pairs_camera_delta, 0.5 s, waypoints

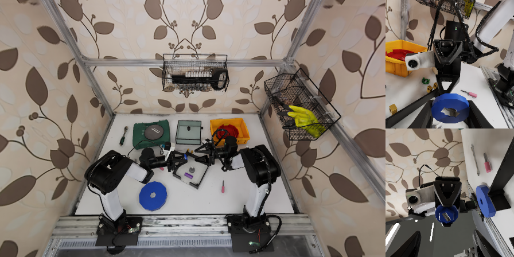R 23 142 836, -99 9 -7, 4 82 57, 67. L -44 154 822, 99 -12 11, 16 55 -82, 41. Camera 885, 0 -63 -78

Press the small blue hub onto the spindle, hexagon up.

R: position x=+1 y=+5 z=-11 rotation rx=+0.0 ry=-1.7 rz=-1.3 grip=+1 | L: position x=+1 y=+0 z=-2 rotation rx=+0.5 ry=+0.4 rz=+0.1 grip=-11
